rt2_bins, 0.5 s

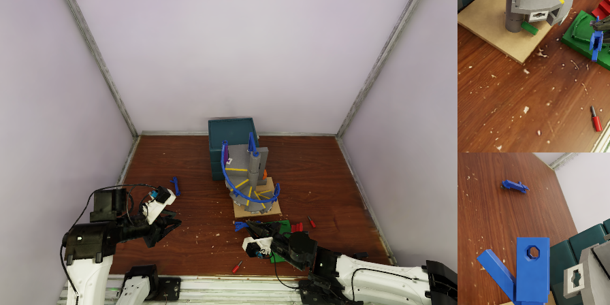R 165 -31 160, 59 78 -23, 60 -23 76, 10. L 139 199 268, 43 -68 -60, -76 -63 16, 31. Camera -110 35 874, 64 1 -77, 2 -100 0

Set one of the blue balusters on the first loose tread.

0 133 181 122 113 94 163 255 128 128 129 129 128 128 174
